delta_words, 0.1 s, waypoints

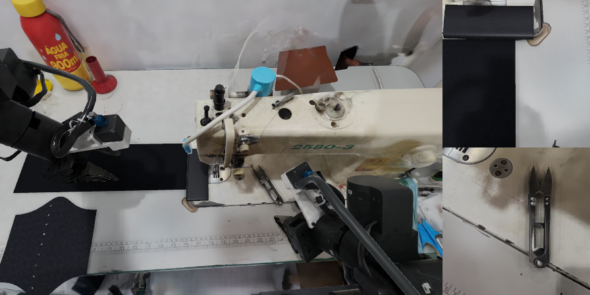R 147 484 126, -35 78 52, 85 2 53, 47. L -180 422 193, 57 82 0, 3 -2 -100, 45. Camera 552, 3 88 48, 100 -4 0

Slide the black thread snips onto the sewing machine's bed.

R right 4 up 7 away 2 tipaway 1 cw 1 tipright 1 open 1 L away 1 tipaway 0 open 1
